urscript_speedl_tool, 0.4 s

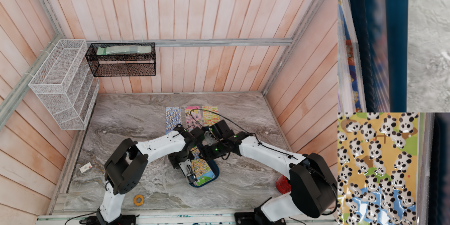R 160 791 380, -44 88 18, 84 33 43, 34. L 48 812 340, -2 100 -1, -90 -2 -44, 26. Camera 874, 0 78 63, 100 1 0

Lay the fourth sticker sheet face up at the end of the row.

speedl(in_tool([0.001, -0.001, -0.001, -0.01, -0.01, -0.01]), a=5) # right
rq_move(159) # right
speedl(in_tool([0.000, 0.000, 0.000, 0.00, 0.00, 0.00]), a=5) # left
rq_move(181) # left
